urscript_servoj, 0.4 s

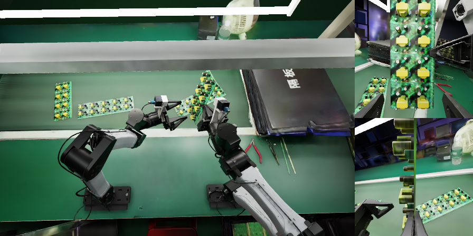R joints 28 48 28 8 13 19, 308 -151 249, 95 25 -18, 19 -94 -28, 3. L joints -32 108 40 76 42 -17, 321 -62 198, 27 -96 10, -95 -25 19, 81. Camera 0 -38 859, 40 -1 -92, -2 -100 0
servoj([0.4802, 0.8298, 0.4970, 0.1443, 0.2207, 0.3253]) # right
rq_move(247) # right
servoj([-0.5520, 1.8789, 0.7022, 1.3189, 0.7339, -0.2941]) # left
rq_move(36) # left

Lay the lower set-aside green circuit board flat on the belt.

servoj([0.4802, 0.8328, 0.4950, 0.1444, 0.2152, 0.3237]) # right
rq_move(255) # right
servoj([-0.5926, 1.9157, 0.7900, 1.2678, 0.6925, -0.2869]) # left
rq_move(34) # left
